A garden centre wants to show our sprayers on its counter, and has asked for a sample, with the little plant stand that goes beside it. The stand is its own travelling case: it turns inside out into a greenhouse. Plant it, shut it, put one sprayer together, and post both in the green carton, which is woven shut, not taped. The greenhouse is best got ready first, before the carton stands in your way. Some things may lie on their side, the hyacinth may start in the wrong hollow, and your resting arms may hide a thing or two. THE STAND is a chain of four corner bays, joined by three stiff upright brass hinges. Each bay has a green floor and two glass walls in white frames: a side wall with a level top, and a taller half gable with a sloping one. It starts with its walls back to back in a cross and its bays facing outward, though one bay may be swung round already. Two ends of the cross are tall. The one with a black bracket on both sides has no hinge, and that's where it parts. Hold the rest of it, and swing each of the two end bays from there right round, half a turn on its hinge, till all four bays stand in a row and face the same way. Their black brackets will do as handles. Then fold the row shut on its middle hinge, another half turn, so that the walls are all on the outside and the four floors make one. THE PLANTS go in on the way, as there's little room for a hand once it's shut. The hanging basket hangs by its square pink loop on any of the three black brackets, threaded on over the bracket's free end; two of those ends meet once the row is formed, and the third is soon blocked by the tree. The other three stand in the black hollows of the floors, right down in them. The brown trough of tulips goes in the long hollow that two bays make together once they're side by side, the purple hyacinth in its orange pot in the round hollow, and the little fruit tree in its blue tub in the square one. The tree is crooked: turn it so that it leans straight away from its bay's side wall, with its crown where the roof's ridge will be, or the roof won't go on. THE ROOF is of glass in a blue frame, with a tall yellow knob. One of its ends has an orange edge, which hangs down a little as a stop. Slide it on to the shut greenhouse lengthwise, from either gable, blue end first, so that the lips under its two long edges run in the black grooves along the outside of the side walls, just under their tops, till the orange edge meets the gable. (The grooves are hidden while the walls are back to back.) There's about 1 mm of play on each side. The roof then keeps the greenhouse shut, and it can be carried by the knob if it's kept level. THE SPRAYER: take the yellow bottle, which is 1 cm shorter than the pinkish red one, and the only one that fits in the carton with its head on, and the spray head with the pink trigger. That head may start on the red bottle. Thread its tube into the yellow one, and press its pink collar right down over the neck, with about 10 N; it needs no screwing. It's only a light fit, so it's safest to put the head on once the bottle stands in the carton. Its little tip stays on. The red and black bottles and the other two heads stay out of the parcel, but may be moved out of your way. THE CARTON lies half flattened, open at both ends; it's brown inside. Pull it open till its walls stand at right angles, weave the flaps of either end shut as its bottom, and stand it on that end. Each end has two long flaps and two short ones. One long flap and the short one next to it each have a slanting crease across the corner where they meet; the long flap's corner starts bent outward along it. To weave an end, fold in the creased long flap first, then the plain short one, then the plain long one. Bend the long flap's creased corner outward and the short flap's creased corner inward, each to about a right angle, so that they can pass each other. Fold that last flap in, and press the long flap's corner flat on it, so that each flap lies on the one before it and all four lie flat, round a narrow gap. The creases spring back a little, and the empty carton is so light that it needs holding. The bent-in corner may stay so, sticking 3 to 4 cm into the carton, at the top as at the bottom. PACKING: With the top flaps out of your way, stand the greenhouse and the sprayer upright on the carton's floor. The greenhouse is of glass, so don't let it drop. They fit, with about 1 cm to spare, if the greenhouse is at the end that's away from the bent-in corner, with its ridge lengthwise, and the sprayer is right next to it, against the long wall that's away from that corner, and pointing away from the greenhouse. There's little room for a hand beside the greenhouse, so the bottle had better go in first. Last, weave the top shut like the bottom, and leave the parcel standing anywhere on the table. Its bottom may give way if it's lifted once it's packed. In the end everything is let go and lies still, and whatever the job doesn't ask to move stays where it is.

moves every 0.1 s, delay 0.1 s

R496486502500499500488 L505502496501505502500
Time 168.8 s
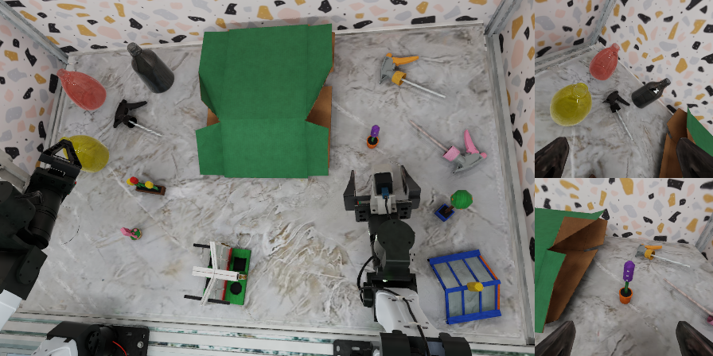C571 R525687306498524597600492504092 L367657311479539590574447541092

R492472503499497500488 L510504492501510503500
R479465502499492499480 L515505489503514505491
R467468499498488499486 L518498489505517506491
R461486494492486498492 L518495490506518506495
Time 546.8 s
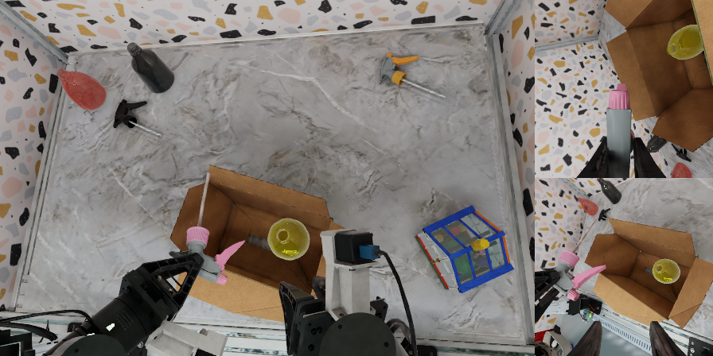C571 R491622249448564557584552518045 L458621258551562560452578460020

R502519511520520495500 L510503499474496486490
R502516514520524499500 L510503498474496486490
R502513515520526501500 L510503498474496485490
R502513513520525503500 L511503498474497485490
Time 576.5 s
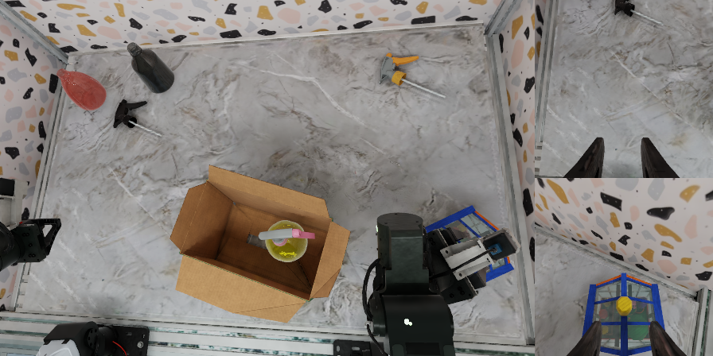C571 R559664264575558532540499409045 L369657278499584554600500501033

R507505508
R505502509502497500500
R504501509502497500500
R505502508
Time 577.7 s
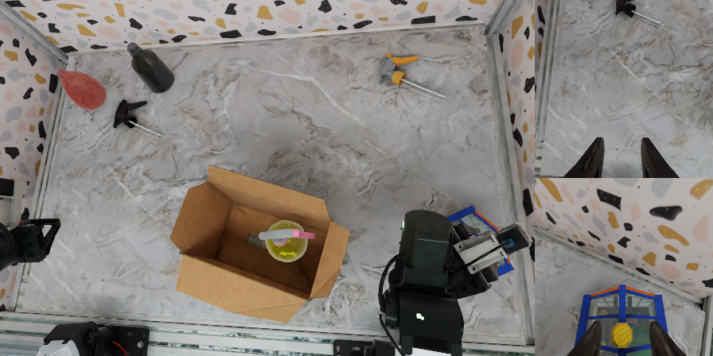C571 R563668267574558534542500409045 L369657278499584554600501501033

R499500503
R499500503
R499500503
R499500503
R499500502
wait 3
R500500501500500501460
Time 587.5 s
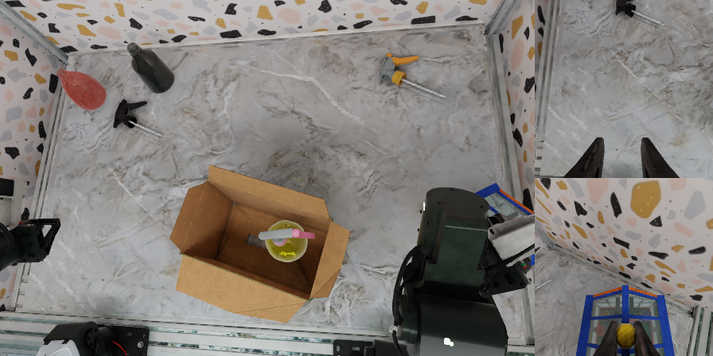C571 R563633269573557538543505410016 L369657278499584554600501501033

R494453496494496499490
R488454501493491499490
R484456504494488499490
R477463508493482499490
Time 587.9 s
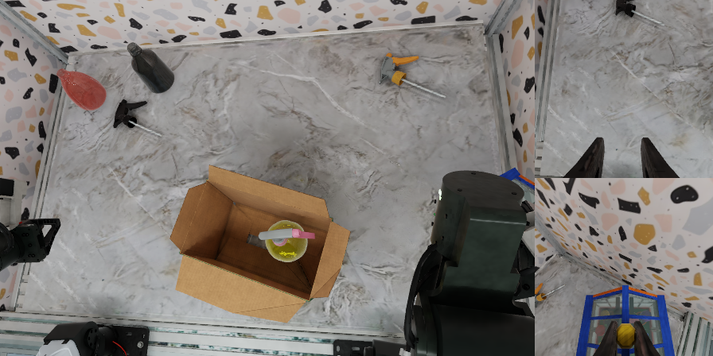C571 R561613270572555543549504413016 L369657278499584554600501501033

R471469512493478500490
R465481515492474501490
R462489518492472501490
R459496518493471501490
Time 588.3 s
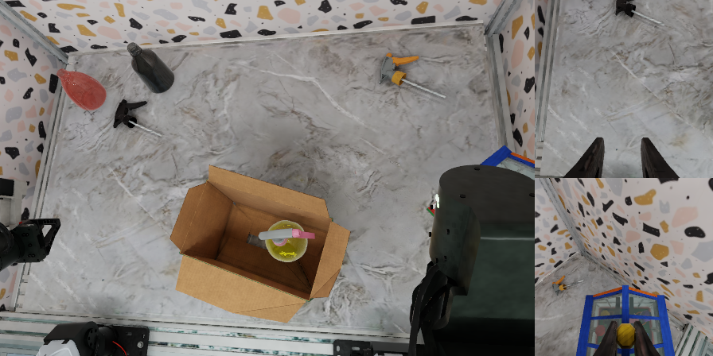C571 R553600272563554556566502425016 L369657278499584554600501501033

R458498519494470501490
R456498518495469502490
R455498519496469502490
R453498519497469502490
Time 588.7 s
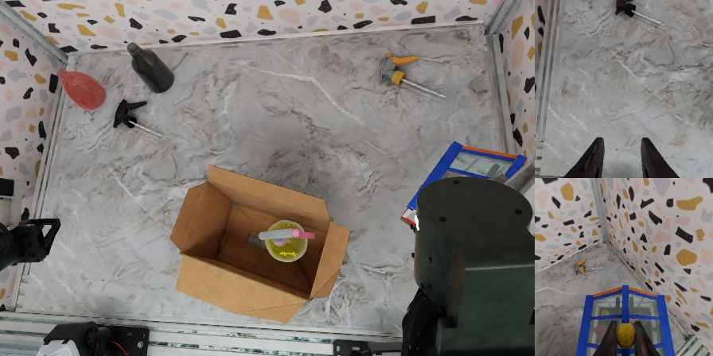C571 R543598275547556568583499444016 L369657278499584554600501501033

R451500518498468502490
R449500517498468502490
R448499515499467502490
R447497513501467503490
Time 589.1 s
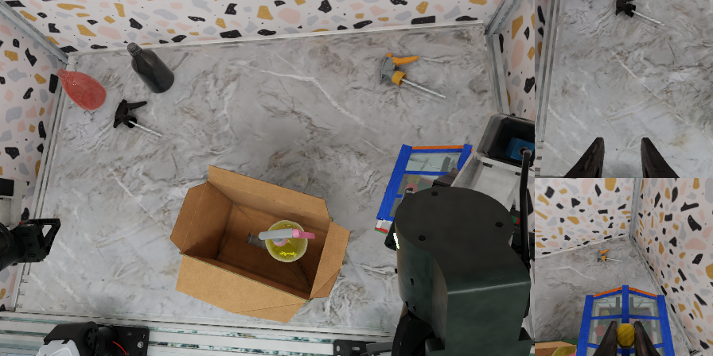C571 R533597277530558576594497465016 L369657278499584554600501501033

R447497512501467503490
R446495510502466504490
R444493509503466504490
R443492506503465505490
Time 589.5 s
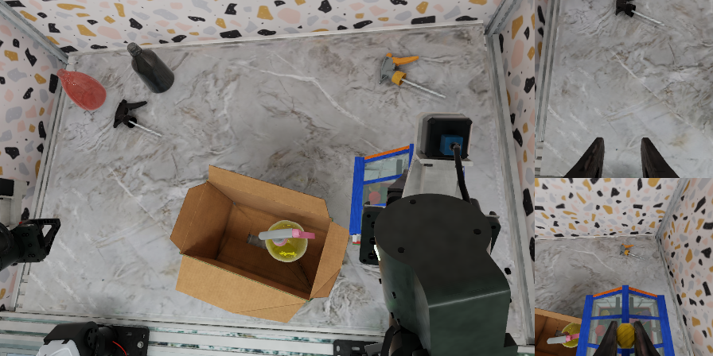C571 R521598277507561579600495495016 L369657278499584554600501501033

R442491505504465506490
R441491503504465506490
R440492502503464506490
R439491501504464506490
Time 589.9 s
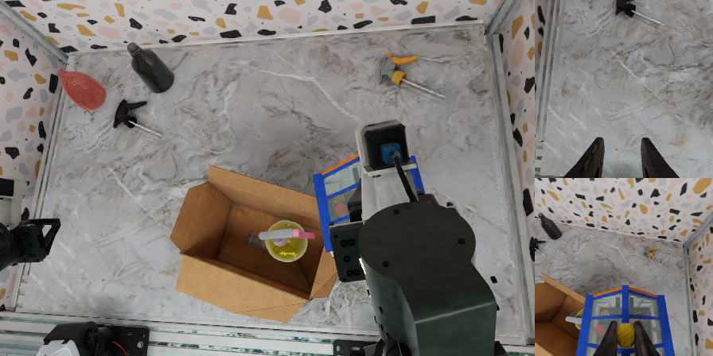C571 R511598276488562578598496518016 L369657278499584554600501501033

R440491499503464506490
R440492496503464506490
R440492493503464507490
R440494489502463507490
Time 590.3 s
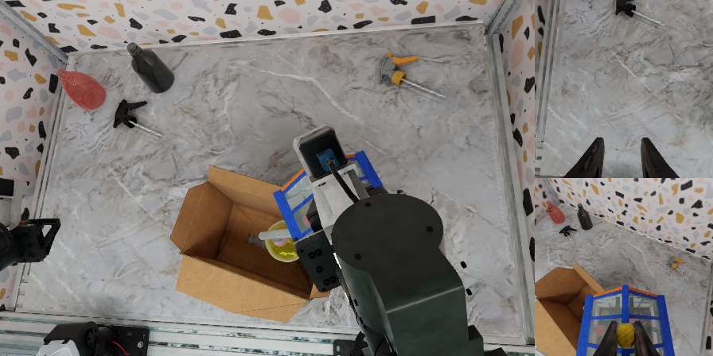C571 R498598275466563570589496546016 L369657278499584554600501501033

R440494487502463508490
R440495486502463508490
R440495485501462508490
R439497485501462508490
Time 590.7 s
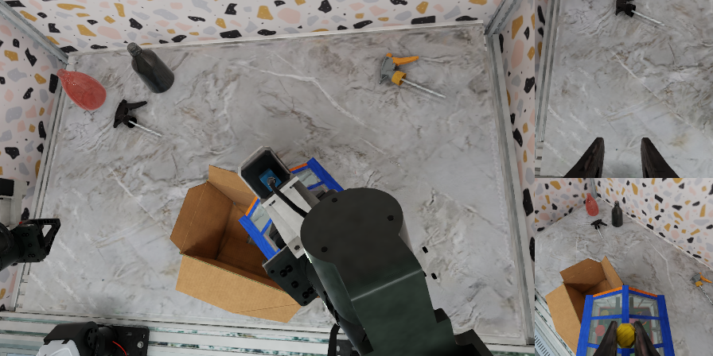C571 R487599270449563558573496568016 L369657278499584554600501501033

R439498485500462508490
R441501486500464509490
R446502487500468510490
R452502490500471510490
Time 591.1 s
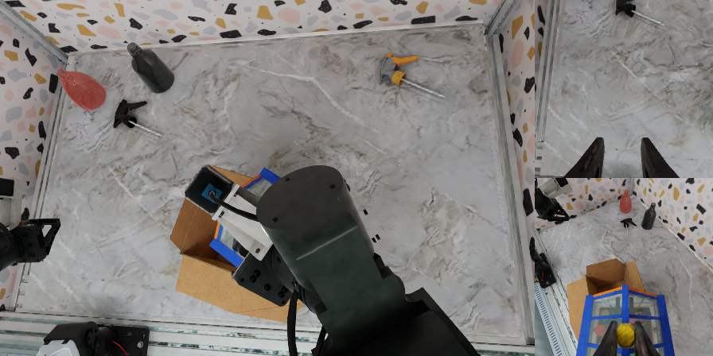C571 R475603269437565542553497585016 L369657278499584554600501501033

R459498490501476510490
R465496492501480511490
R468498494500483511490
R471499494499485511490
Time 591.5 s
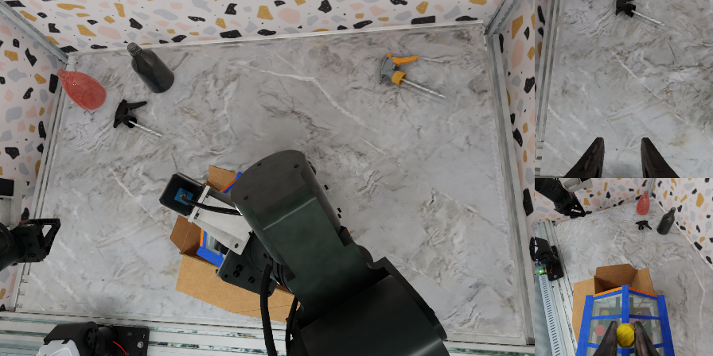C571 R470607270433566535544497590016 L369657278499584554600501501033

R474496491500486511490
R476492488501486512490
R477490487501486512490
R478490486501486512490
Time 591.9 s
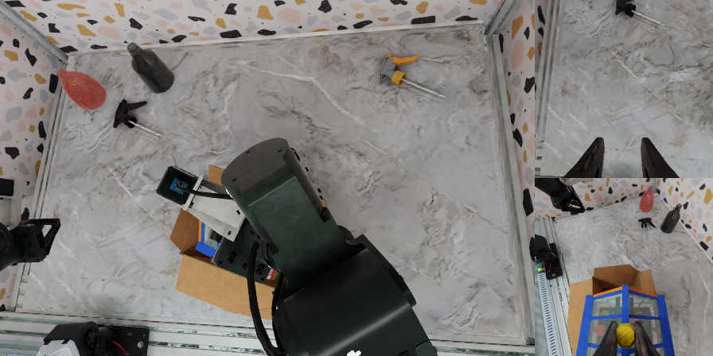C571 R468610272433566534543497590016 L369657278499584554600501501033

R478490486500487512490
R479489485500487512490
R481487485500488512490
R482486484500488512490
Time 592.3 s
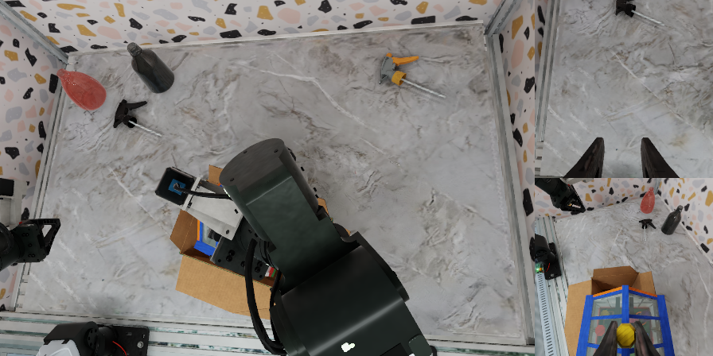C571 R467611272433566534542496591016 L369657278499584554600501501033

R482485484499488512490
R482486484499488512490
R482486484499488511490
R482487484499488511490
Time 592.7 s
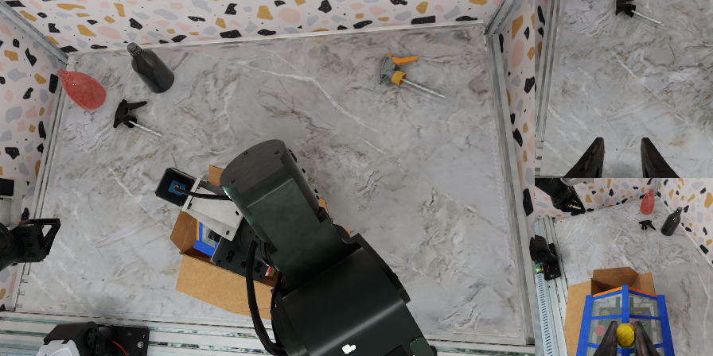C571 R467611272432565534542496591016 L369657278499584554600501501033

R483487484499488511490
R483487484499488511490
R483487485499488511490
R483487485499488511490
R483487485499488511490
R483487484499488511490
R483487484499488511490
R484487485498489511490
R485488485498489510490
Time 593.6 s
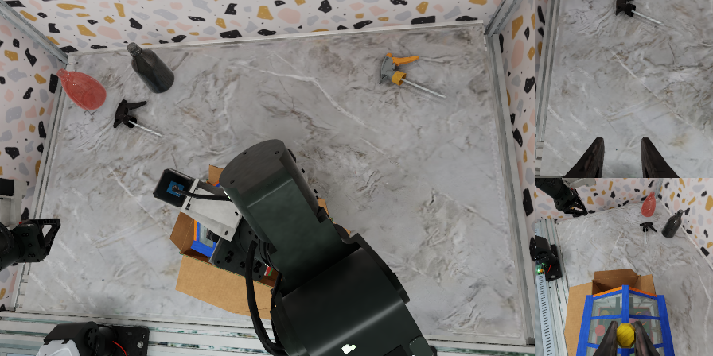C571 R466611272431564533540496591016 L369657278499584554600501501033

R485489485498489510490
R486489486498490509490
R486489486498490509490
R486489486498490509490
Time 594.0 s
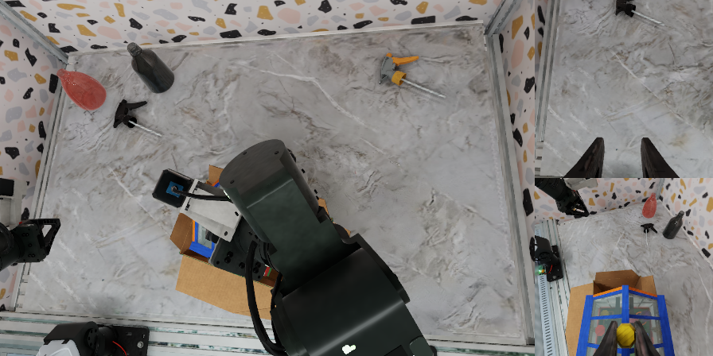C571 R466610272431564533540496592016 L369657278499584554600501501033

R486489486498490509490
R486489486498490509490
R486489486498490509490
R486489486498490509490
R487490487499490509490
R489491488499492508490
R491493489498493506490
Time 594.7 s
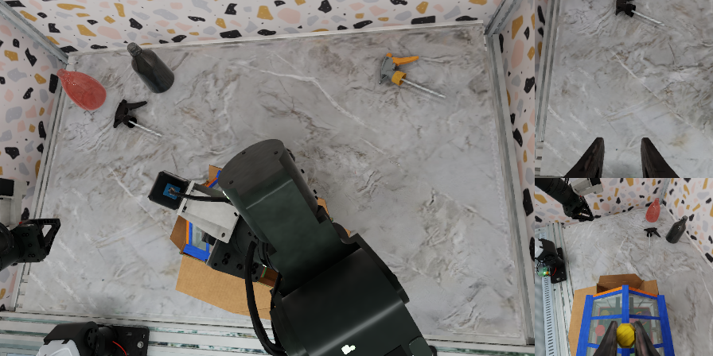C571 R464609271427561531537497593016 L369657278499584554600501501033

R493495490498494505490
R494496491498495504490
R494496492498495504490
R495496492498495504490
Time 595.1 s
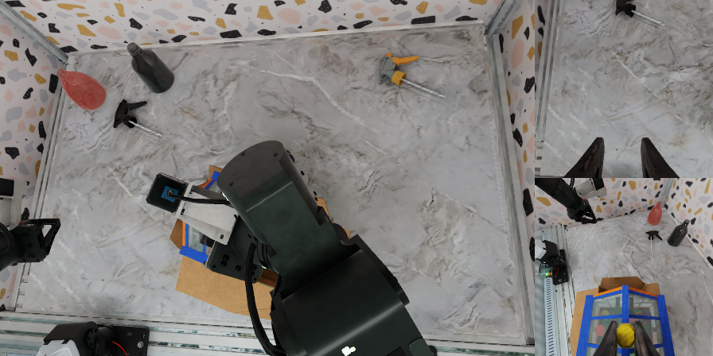C571 R463609270426561530536497593016 L369657278499584554600501501033

R495496492498495504490
R495496492498495504490
R495496492498495504490
R495496492498495504490
R495496492498495504490
R495496493498496504490
R497497495498497503490
R498498497
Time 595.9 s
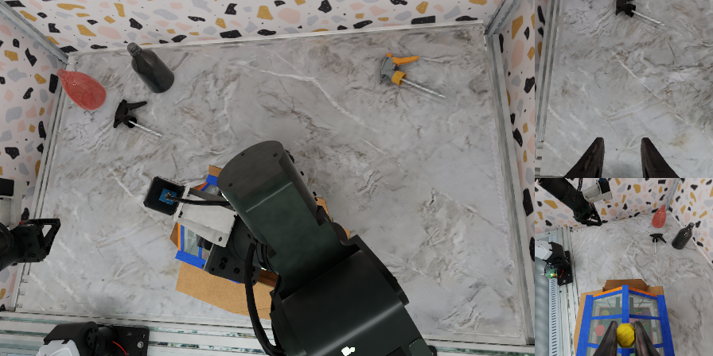C571 R462608269424559527533499594016 L369657278499584554600501501033

R499500498
hold
R496503502
R491506505
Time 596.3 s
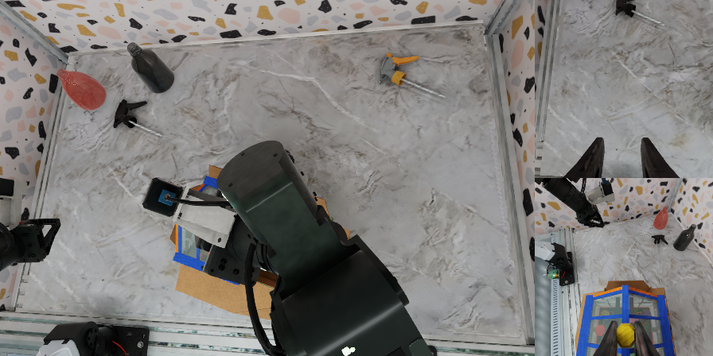C571 R462608269423558526532500595016 L369657278499584554600501501033

R487508508
R485509509
R489507509
R489508511
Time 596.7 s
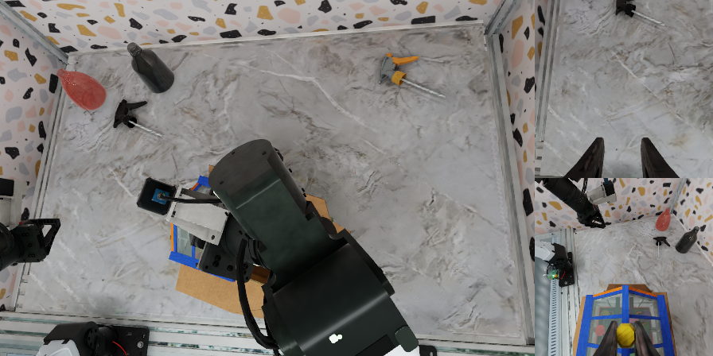C571 R459610270422558525530499595016 L369657278499584554600501501033

R490508511
R489509512498503499490
R491510511498503499490
R491511513498503498490
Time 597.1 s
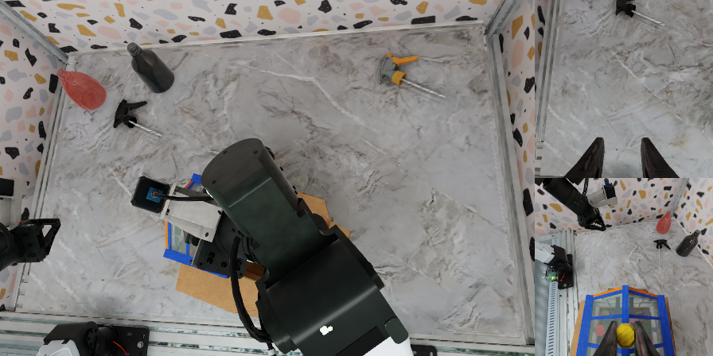C571 R457610271421556525529499596016 L369657278499584554600501501033

R491512514498503498490
R490511514498503498490
R490511514498503498490
R492511512498503498490
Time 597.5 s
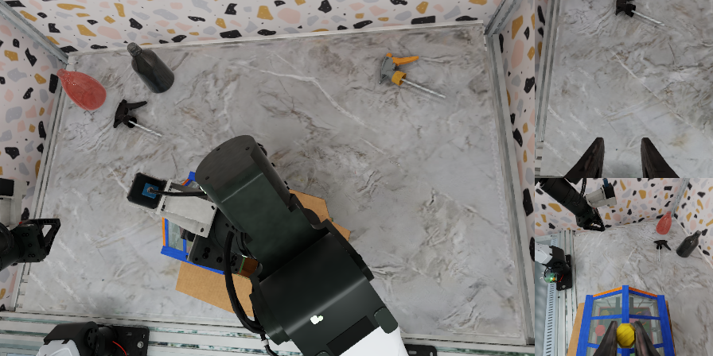C571 R455611272421557525529499596016 L369657278499584554600501501033

R494510511498504498490
R496509510498504498490
R497508509498504498490
R497507508498503499490
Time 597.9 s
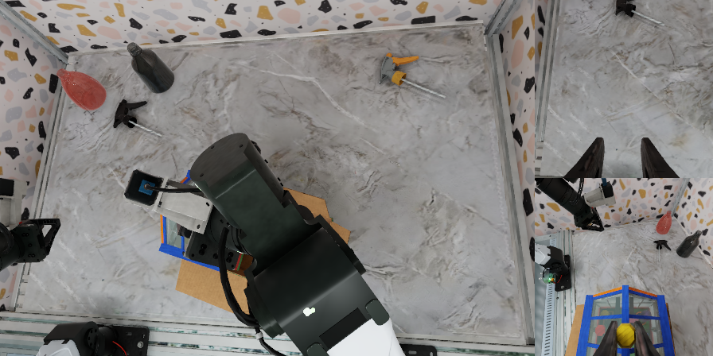C571 R454612273422557525529499596016 L369657278499584554600501501033

R497507508498503499490
R497507508498503499490
R498505507498503499490
R498505507498503499490
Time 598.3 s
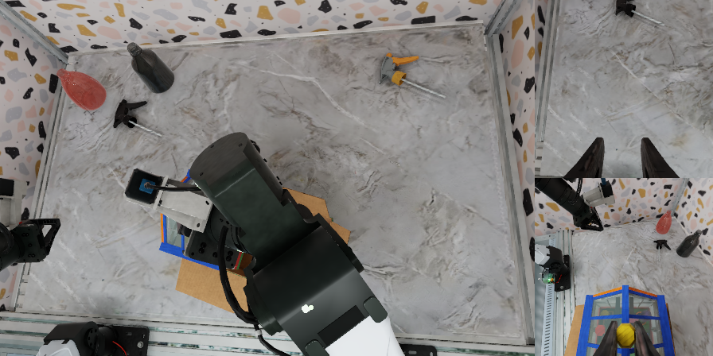C571 R454613273422557525530499595016 L369657278499584554600501501033

R498505507498503499490
R498505507498503499490
R498505507498503499490
R498505507498503499490
R498505506498503499490
R499505506
R499504504
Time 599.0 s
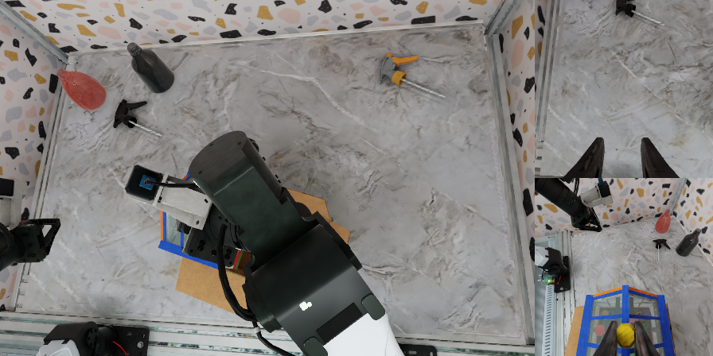C571 R454613274422557526532500595016 L369657278499584554600501501033

R500502502
R500502502
R500502502
R500502502
R500502502
R500502502
hold
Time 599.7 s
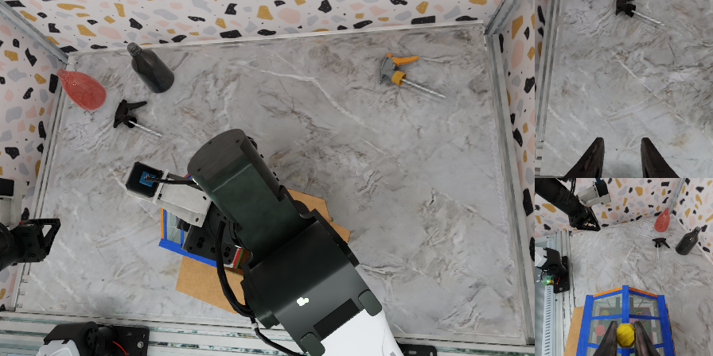C571 R454614275423558526532501595016 L369657278499584554600501501033

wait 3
R499501500
R498503500501500501490
R497507500
R498509500
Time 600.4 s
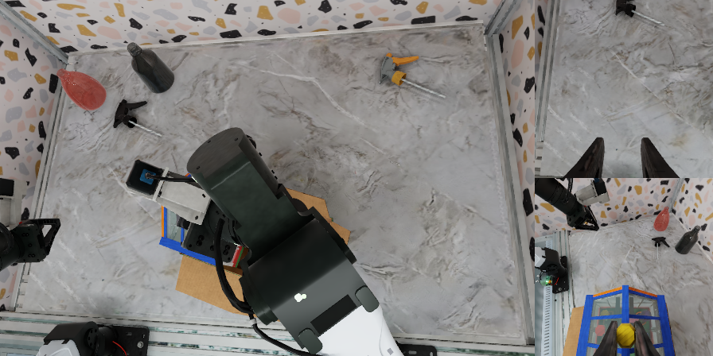C571 R453616276423559526533501595016 L369657278499584554600501501033

R500506496
R502500494503499503490
R503497493504499503490
R502496492504499504490
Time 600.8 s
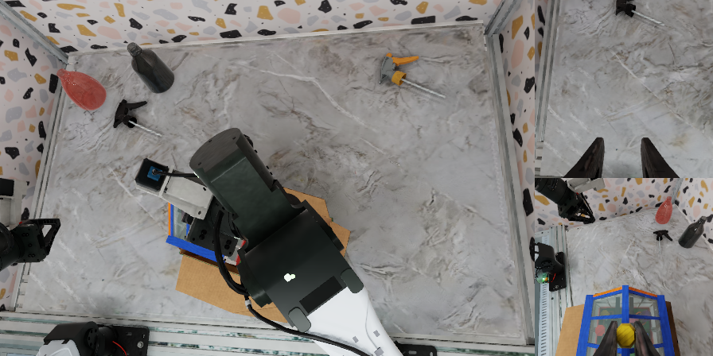C571 R452622277424561525533503594016 L369657278499584554600501501033

R502499493504499503490
R502503493503499503490
R501508493503499503490
R501511494503499503490
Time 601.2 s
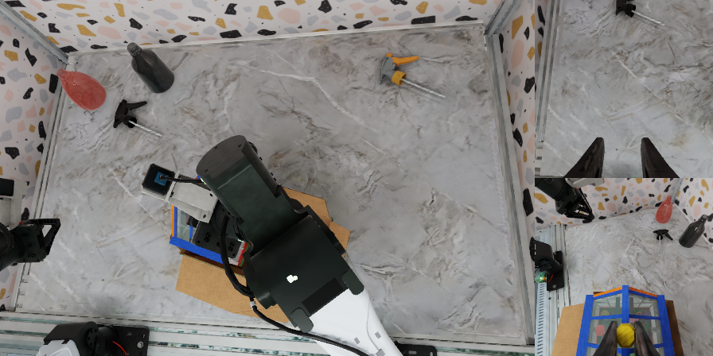C571 R452627277424560525533502594016 L369657278499584554600501501033

R500513494503499503490
R500512495504499503490
R499509495504499504490
R500506495505499504490
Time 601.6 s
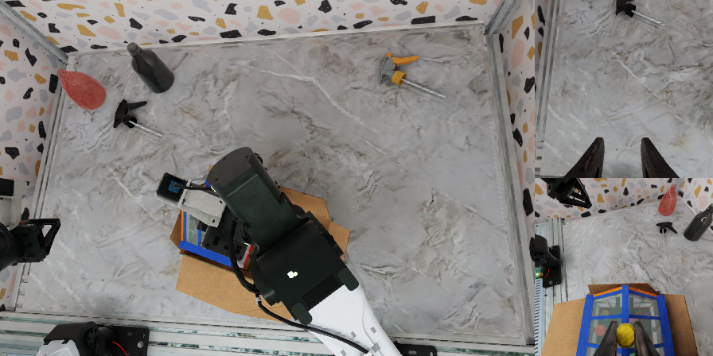C571 R452636276425561524533503594016 L369657278499584554600501501033

R500502496505499504490
R500500496505499504490
R500499496505499504490
R500500495504499504490
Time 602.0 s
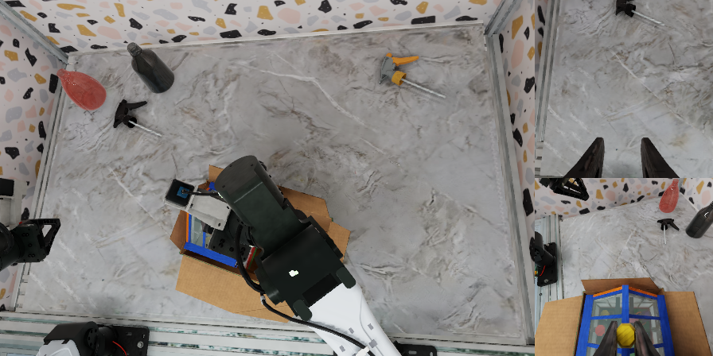C571 R452641277424560525533503594016 L369657278499584554600501501033

R500501495504499503490
R500502495503499503490
R500503495503499503490
R500505495504499503490
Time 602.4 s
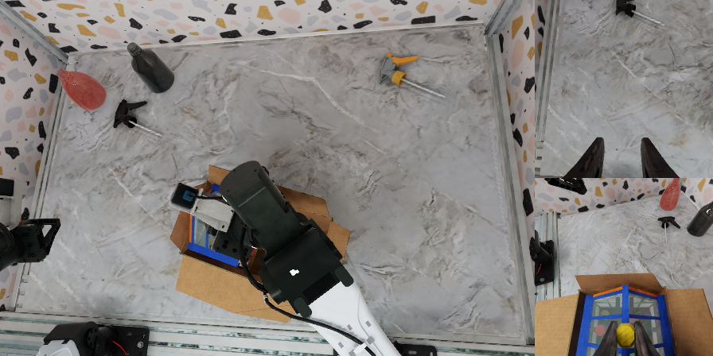C571 R452646277424560525533503594016 L369657278499584554600501501033

R500506495504499503490
R500506495504499503490
R500506496504499503490
R500506497504499503490
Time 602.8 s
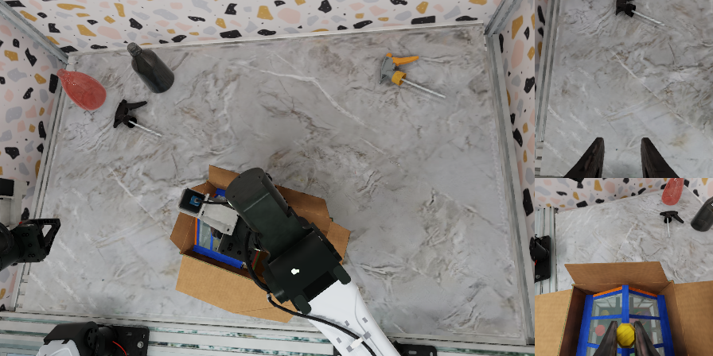C571 R452652276424560524532503595016 L369657278499584554600501501033

R500507497504499503490
R500507497504499503490
R500507496504500503490
R500506496504499503490
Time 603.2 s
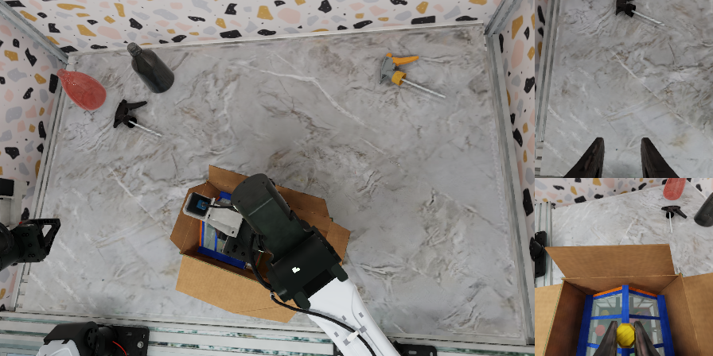C571 R452659276424561524533503595016 L369657278499584554600501501033

R500504497504499503490
R499503498504499503490
R499502498504499504490
R499501498504499503490
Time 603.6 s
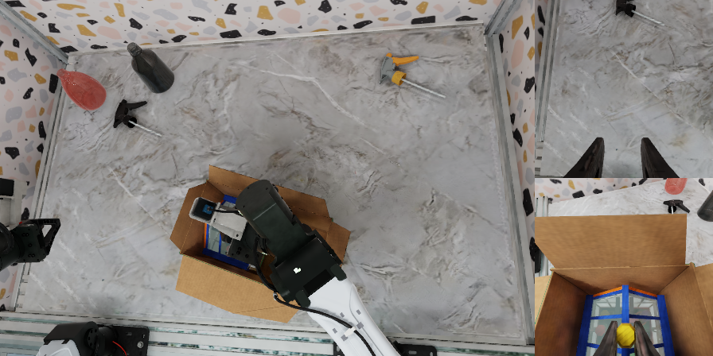C571 R452664276424560525533502595016 L369657278499584554600501501033

R499498498503499503490
R500498497502499502490
R501501496
R501502496
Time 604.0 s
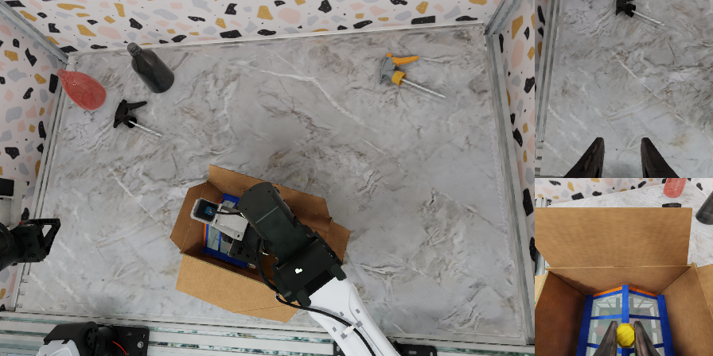C571 R452665277423558526533501595016 L369657278499584554600501501033

R501504495
R502505495
R502506494
R503508494
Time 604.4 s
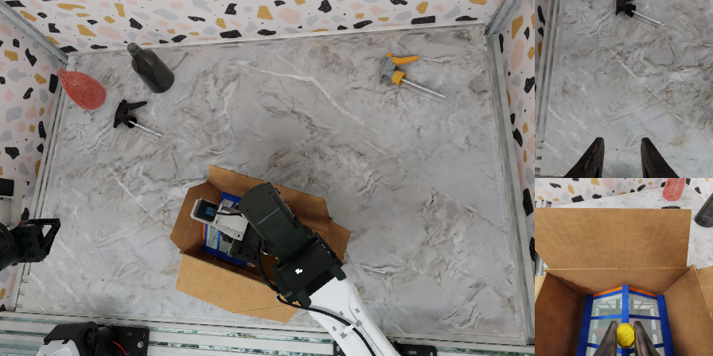C571 R451665277422557527532500595016 L369657278499584554600501501033

R503509494
R504509494
R504508494
R504508494
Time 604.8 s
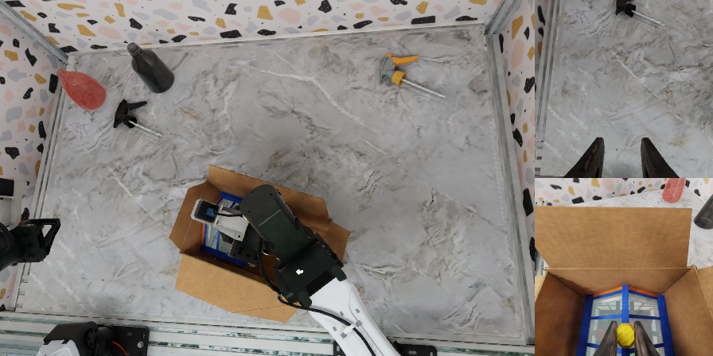C571 R451665277421556527532500595016 L369657278499584554600501501032

R504508494
R504508494
R504508494
R504508495
R503508495
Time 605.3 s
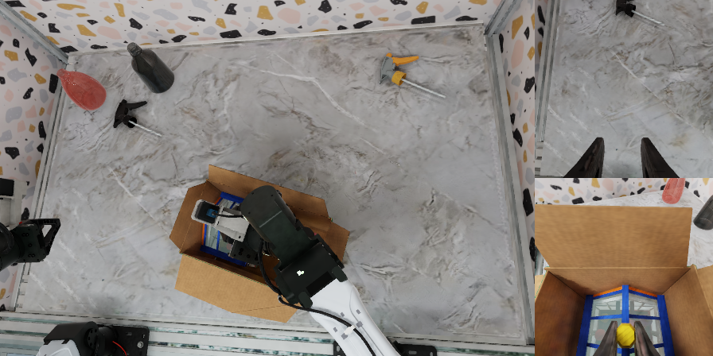C571 R451665277421555527532499595016 L369657278499584554600501501032

R503508495498500498490
R503508495498500498490
R503507495498500497490
R503507496498500497490
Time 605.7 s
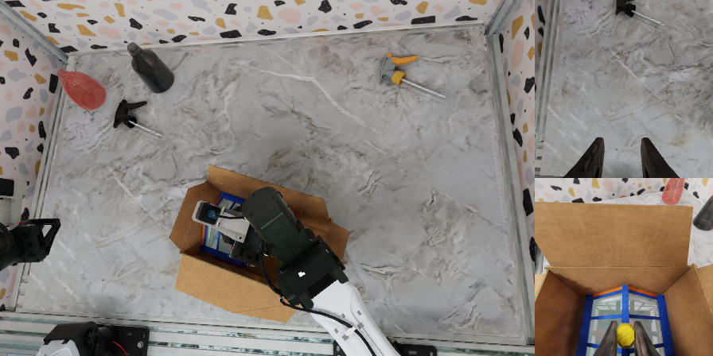C571 R451666277421555528532499595016 L369657278499584554600501501032

R503507496498500497490
R503507496497500497490
R503507496497500497490
R503507496497500497490
R503507496498500497490
R503507496498500497490
R503507496498500497490
R503507496497500497490
R503507496497500497490
R503507496497500497490
R503507496497500497490
R503507496497500497490
R503507496497500497490
R502507497498500497490
R502507497498500497490
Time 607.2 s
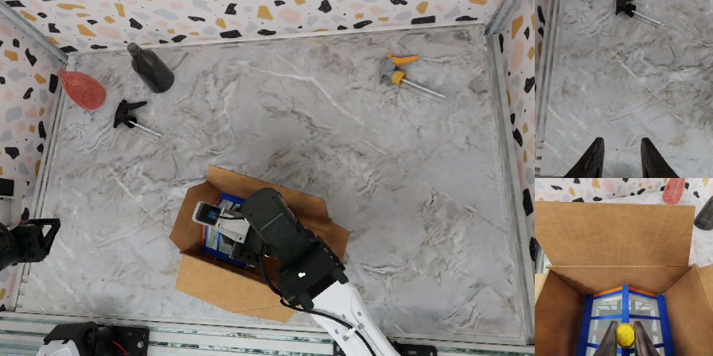C571 R451666276421555527532499595016 L369657278499584554600501501032

R502506497498500498490
R502506497498500498490
R504508497497500497490
R507510497496501497490
R509511496496501496490
R511513496495501495490
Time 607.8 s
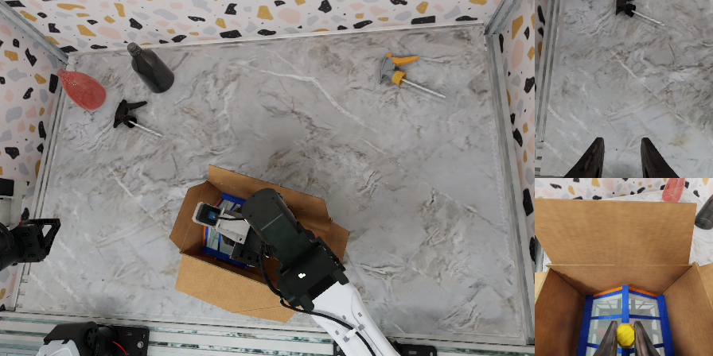C571 R452666276422556528532499595016 L369657278499584554600501501032

R510514495495501495490
R510516495494501495490
R509516495494501495490
R509516495494501495490
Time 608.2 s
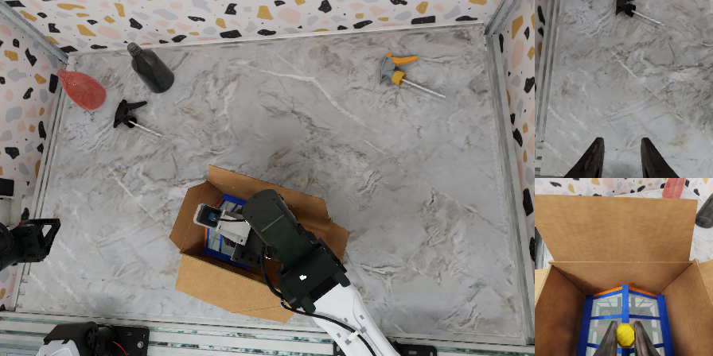C571 R452666276422556528532498595016 L369657278499584554600501501032

R508516496494501495490
R508516496494501495490
R505511497496500497490
R501506498498499500490
R501506498
R501506498
R501506498
R501506498
R501506498498499499517
R501506498498499499517
R501506498498500499515
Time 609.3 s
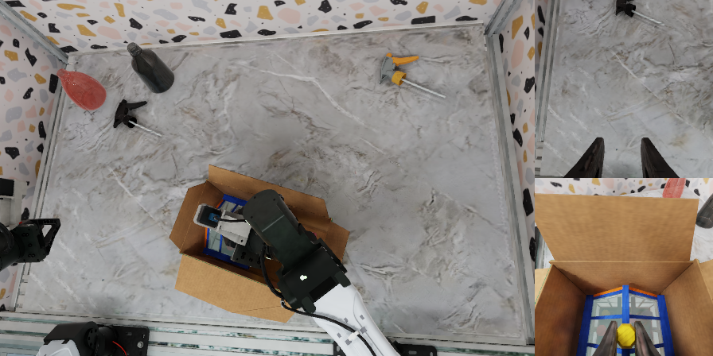C571 R452666275421556526531499595031 L369657278499584554600501501032

R502506500
R503506501
R502505502
R502505502
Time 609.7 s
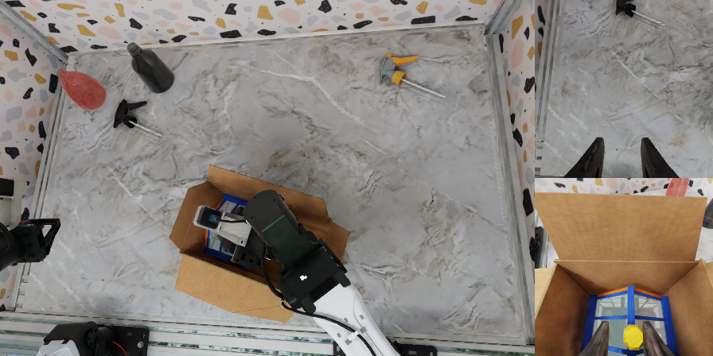C571 R452666275421556526531500595031 L369657278499584554600501501032

R502505502
R506494501
R509484500
R511473499
R511463500
R510460500
